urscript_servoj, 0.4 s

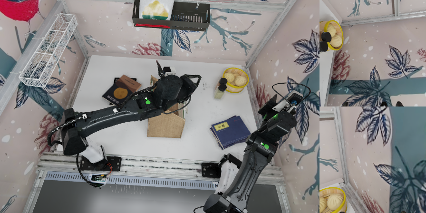R joints -34 31 37 -6 0 0, 230 -464 331, 83 -56 -3, -56 -83 0, 50. L joints -64 89 81 -3 -18 -85, 276 -111 362, 70 -69 -20, 4 -23 97, 43. Camera -147 23 889, 49 0 -87, 5 -100 3
servoj([-0.5970, 0.5466, 0.6491, -0.1118, -0.0011, 0.0008]) # right
rq_move(119) # right
servoj([-1.1184, 1.5448, 1.4193, -0.0601, -0.3164, -1.4880]) # left
rq_move(138) # left

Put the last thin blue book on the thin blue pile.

rq_move(118) # right
servoj([-1.1174, 1.5392, 1.4136, -0.0737, -0.3174, -1.4863]) # left
rq_move(137) # left
